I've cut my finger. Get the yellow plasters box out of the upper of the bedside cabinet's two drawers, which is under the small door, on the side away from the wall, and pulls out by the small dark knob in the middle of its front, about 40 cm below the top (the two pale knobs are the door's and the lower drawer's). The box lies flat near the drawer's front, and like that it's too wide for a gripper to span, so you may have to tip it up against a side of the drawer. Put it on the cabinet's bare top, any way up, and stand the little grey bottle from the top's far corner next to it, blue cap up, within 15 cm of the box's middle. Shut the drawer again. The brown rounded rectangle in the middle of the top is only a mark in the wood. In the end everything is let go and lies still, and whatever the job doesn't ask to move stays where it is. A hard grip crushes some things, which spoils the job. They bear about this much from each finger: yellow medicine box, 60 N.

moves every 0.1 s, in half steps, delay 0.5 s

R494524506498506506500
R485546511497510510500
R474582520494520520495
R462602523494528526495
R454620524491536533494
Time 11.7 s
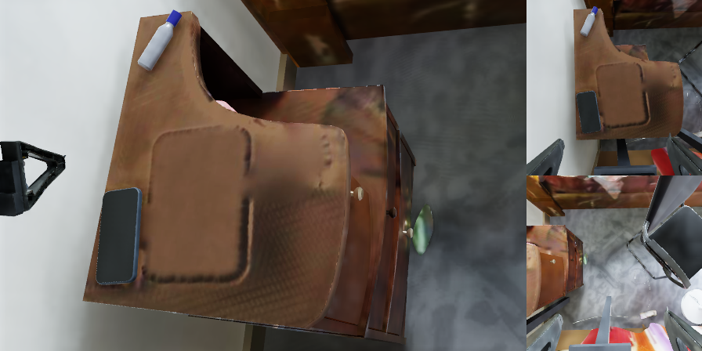C561 R521602285507589546599500485092 L391604299511586550598498481092

R450628526491542535500
R446630528491544539494
R443636530489546541495
R443642530487546543494
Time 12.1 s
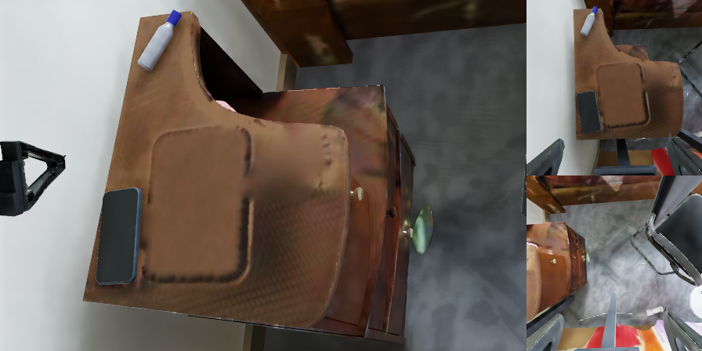C561 R519613288503591542598506480089 L391604299511586550598498481092

R443644530485546543500
R444642528483544543494
R442642527482544545500
R440642525482544545494
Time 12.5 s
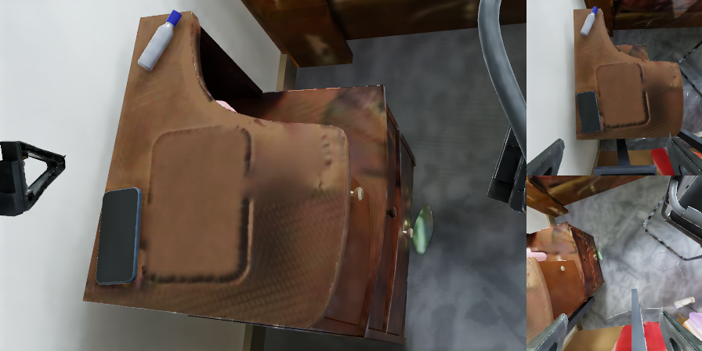C561 R513636293496592538591519462081 L391604299511586550598498481092

R440642525482544545500
R438642523483542543495
R438642521481542543500
R436642519481540541495
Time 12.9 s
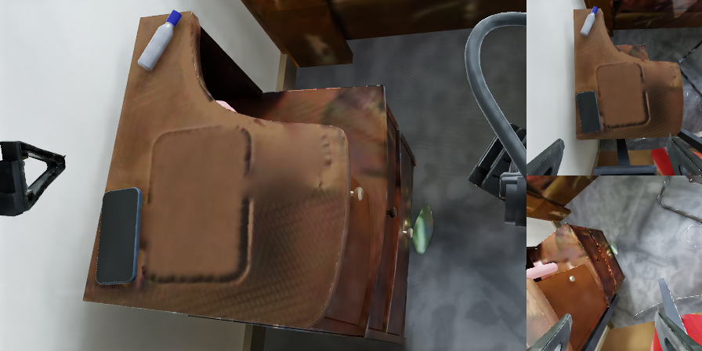C561 R507661299486593534575533443074 L391604299511586550598498481092

R438642519481538541500
R438642517481536539495
R438640523483534537500
R439634537487532533495
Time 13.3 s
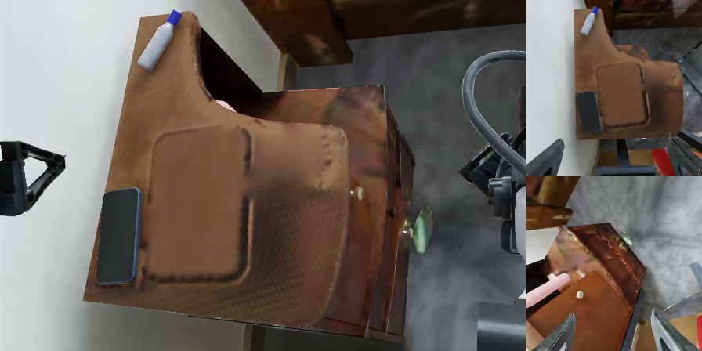C561 R499686305474591533554542427067 L391604299511586550598498481092

R438632543489530531500
R441634537490528527500
R441636535490526525500
R439636533490524525495
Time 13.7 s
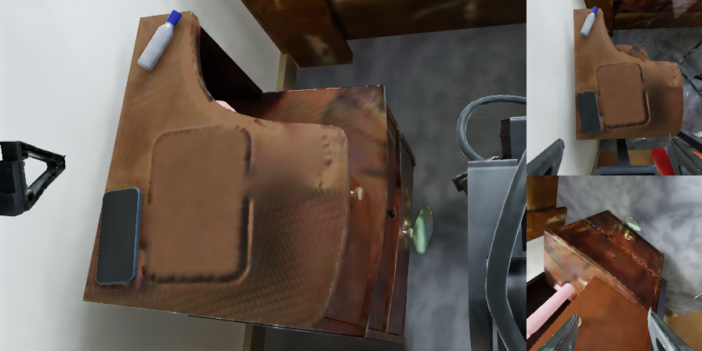C561 R492713307464588531532543416061 L391604299511586550598498481092

R439636533492522523495
R445622530492520521500
R450608526492518519500
R462574523495514516500
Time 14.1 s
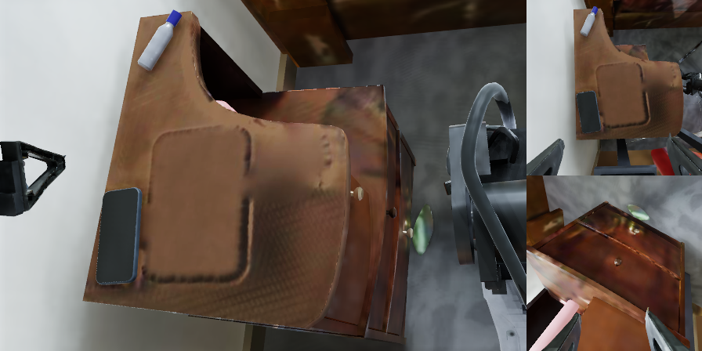C561 R483738313457584533514542411057 L391604299511586550598498481092

R470548522499510512500
R480520518501506508500
R485506515502504506500
R487502511
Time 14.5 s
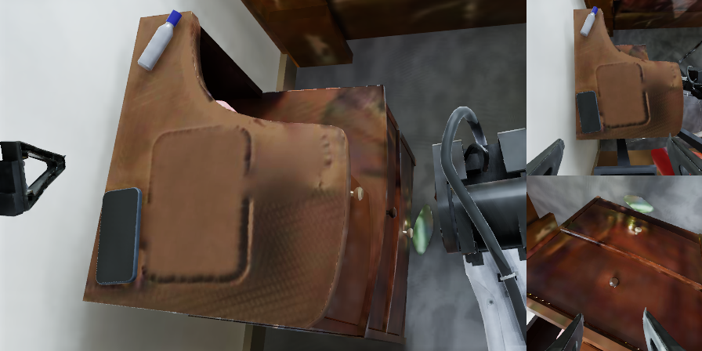C561 R475762316452581534500539408052 L391604299511586550598498481092

R487502509
R487502507
R488502505
R490502503
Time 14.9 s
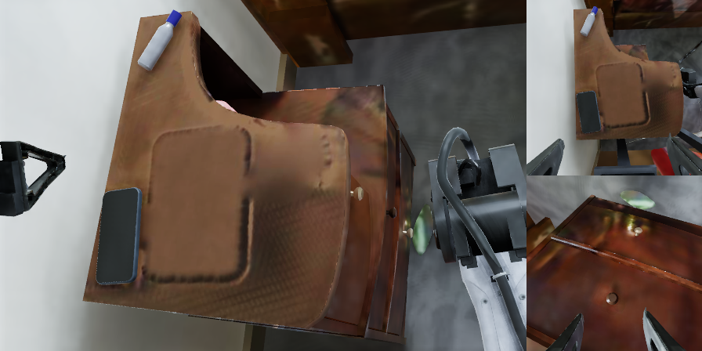C561 R473770318450580535493537407052 L391604299511586550598498481092

R494500504
hold
hold
hold
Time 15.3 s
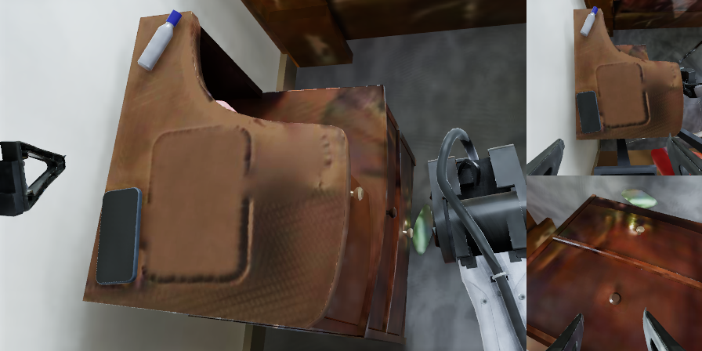C561 R472770319450579536492537407052 L391604299511586550598498481092

hold
hold
R480510502
R459518507
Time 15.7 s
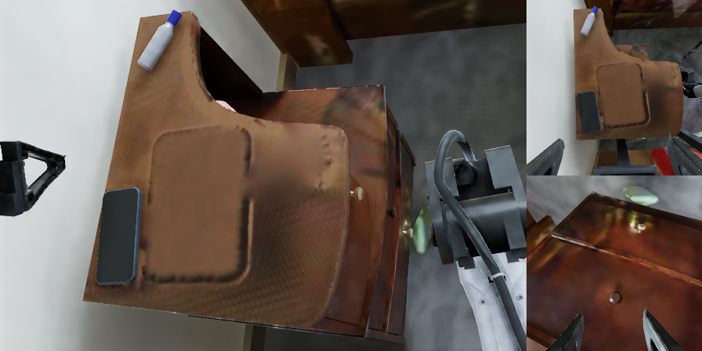C561 R471770319449578536492537407052 L391604299511586550598498481092

R439528509500500498494
R433532513498502498494
R445532516498506496495
R457532517496508496500
R473532514496508496500
R483532513496508494500
R489528511496508494500
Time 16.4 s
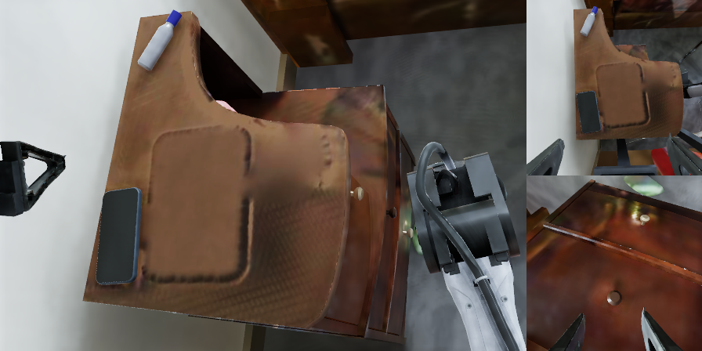C561 R462773320447577535495538408048 L391604299511586550598498481092

R491524511496506494500
R499516508498506494491
R506510504498506496491
R508508501498504496482
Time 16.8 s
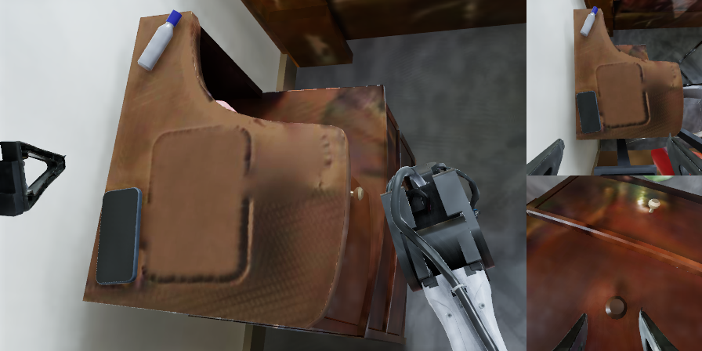C561 R453778323446576535494539408045 L391604299511586550598498481092

R508506503498504496482
R508504503498502496482
R508502505500504496485
R508502505500504496491
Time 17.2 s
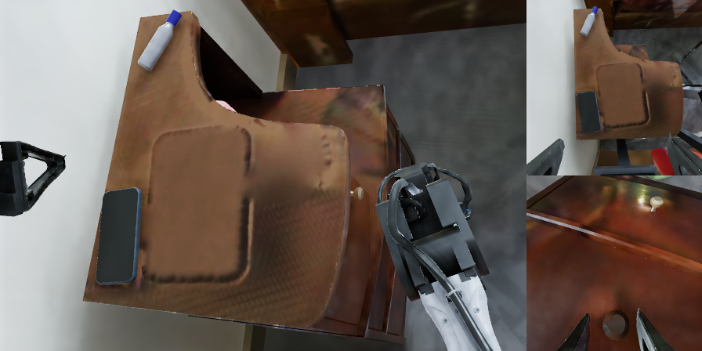C561 R450781324447577535493538408039 L391604299511586550598498481092

R508502505500502496491
R508502505500502496491
R508502505
R508502505
